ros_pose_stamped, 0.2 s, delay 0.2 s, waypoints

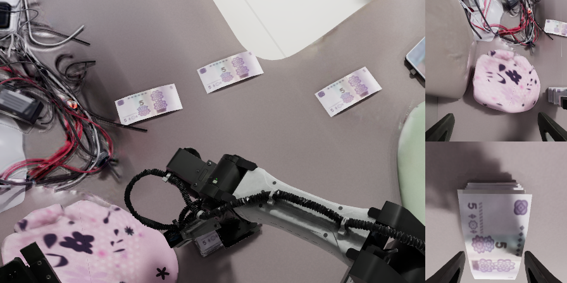R 243 -71 64, -1 -1 -100, 100 -1 -1, 68. L 283 245 305, 48 -2 -88, 1 -100 2, 94. Camera 113 32 950, 29 -17 -94, -50 -87 0
right_pose: {position: {x: 0.2434, y: -0.0714, z: 0.0642}, orientation: {x: 0.711, y: 0.703, z: -0.007, w: 0.002}}
right_gripper: {position: 0.0679}
left_pose: {position: {x: 0.2829, y: 0.2452, z: 0.3046}, orientation: {x: 0.969, y: 0.008, z: 0.246, w: 0.010}}
left_gripper: {position: 0.0939}

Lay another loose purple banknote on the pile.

right_pose: {position: {x: 0.2657, y: -0.0726, z: 0.0942}, orientation: {x: 0.710, y: 0.704, z: -0.006, w: 0.003}}
right_gripper: {position: 0.0817}
left_pose: {position: {x: 0.2828, y: 0.2451, z: 0.3049}, orientation: {x: 0.969, y: 0.008, z: 0.246, w: 0.011}}
left_gripper: {position: 0.0940}
